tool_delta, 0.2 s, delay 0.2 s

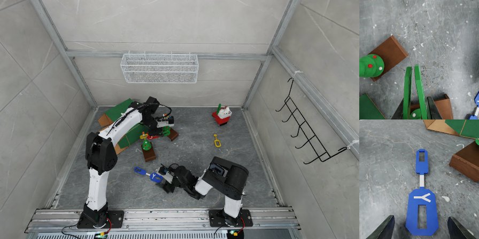R -86 854 306, -84 46 29, 34 1 94, 66. L -88 735 517, 40 91 6, 16 -1 -99, 25. Camera 876, 2 76 65, 100 -2 0

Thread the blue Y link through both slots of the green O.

R498501516499504499501 L500500500500500500488
